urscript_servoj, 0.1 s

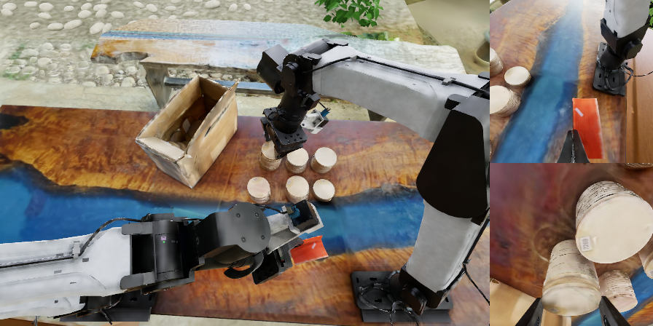R joints 35 119 99 -67 -10 104, 315 -49 78, -7 17 -98, -93 -36 1, 54. L joints -77 75 39 2 4 -9, 76 -68 143, 12 -82 -55, -96 -25 16, 1. Camera 12 27 580, 46 0 -89, 0 -100 1
servoj([0.6184, 2.0809, 1.7256, -1.1760, -0.1737, 1.8204]) # right
rq_move(108) # right
servoj([-1.3458, 1.3043, 0.6740, 0.0403, 0.0693, -0.1524]) # left
rq_move(252) # left

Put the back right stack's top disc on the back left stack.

servoj([0.6178, 2.0831, 1.7196, -1.1694, -0.1738, 1.8196]) # right
rq_move(138) # right
rq_move(255) # left
